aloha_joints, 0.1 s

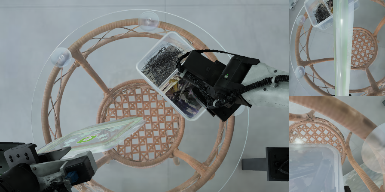R joints 59 99 54 -44 0 102, 147 -159 17, 1 2 -100, -69 -72 -2, 9. L joints -111 71 73 -73 -37 -29, 7 135 250, 47 -46 -76, -88 -34 -34, 11. Camera -8 -6 854, 20 1 -98, 2 -100 -1
[-1.936, 1.241, 1.276, -1.275, -0.643, -0.509, 0.11, 1.023, 1.731, 0.944, -0.762, -0.005, 1.788, 0.09]

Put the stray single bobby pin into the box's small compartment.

[-1.936, 1.241, 1.276, -1.275, -0.643, -0.509, 0.00, 1.022, 1.740, 0.941, -0.769, -0.005, 1.788, 0.09]
